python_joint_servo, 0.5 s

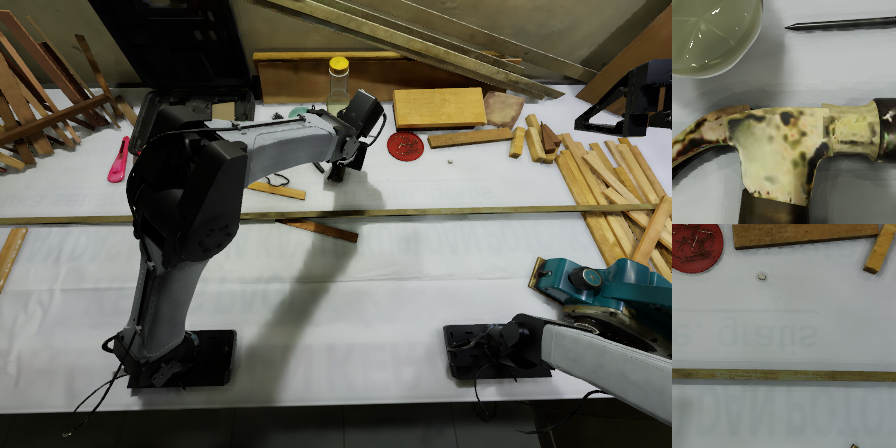R joints -13 76 96 -81 -6 -13, 281 -356 322, 48 -1 -88, 1 -100 1, 95. L joints -41 139 106 -28 -18 -20, 466 -24 26, 55 -7 -83, -26 -96 -9, 57. Camera 63 10 539, 36 -1 -93, -2 -100 0
right.servo_j([-0.229, 1.334, 1.667, -1.418, -0.102, -0.219])
right.gripper.move(0.095)
left.servo_j([-0.713, 2.420, 1.845, -0.490, -0.308, -0.342])
left.gripper.move(0.057)

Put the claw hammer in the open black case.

left.servo_j([-0.712, 2.428, 1.879, -0.514, -0.310, -0.341])
left.gripper.move(0.018)
